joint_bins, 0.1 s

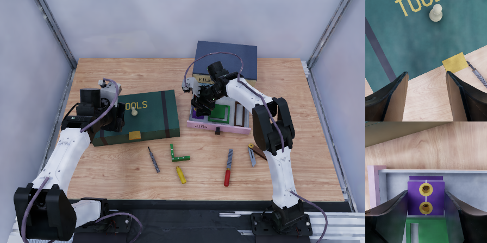R joints 24 132 108 -41 -34 -52, 448 -32 52, 9 65 -76, 99 -13 1, 46. L joints -3 69 53 -30 9 9, 320 272 161, 67 -19 -72, -26 -96 0, 51. Camera -176 13 974, 52 2 -85, 1 -100 -1

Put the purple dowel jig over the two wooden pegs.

128 128 128 129 128 128 101 128 128 128 128 128 128 151
